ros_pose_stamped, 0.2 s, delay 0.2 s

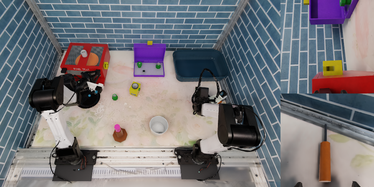R 282 -449 40, 35 -75 -56, -91 -43 1, 52. L 463 239 100, 74 -67 -8, -5 5 -100, 23. Camera -118 -8 833, 51 -1 -86, -1 -100 1
right_pose: {position: {x: 0.2823, y: -0.4490, z: 0.0400}, orientation: {x: 0.747, y: -0.473, z: 0.393, w: 0.253}}
right_gripper: {position: 0.0518}
left_pose: {position: {x: 0.4632, y: 0.2387, z: 0.0999}, orientation: {x: -0.297, y: 0.671, z: -0.621, w: 0.277}}
left_gripper: {position: 0.0233}

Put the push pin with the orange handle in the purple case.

right_pose: {position: {x: 0.3007, y: -0.4817, z: 0.0185}, orientation: {x: 0.748, y: -0.468, z: 0.399, w: 0.251}}
right_gripper: {position: 0.0505}
left_pose: {position: {x: 0.4577, y: 0.2437, z: 0.1055}, orientation: {x: -0.291, y: 0.669, z: -0.622, w: 0.285}}
left_gripper: {position: 0.0343}
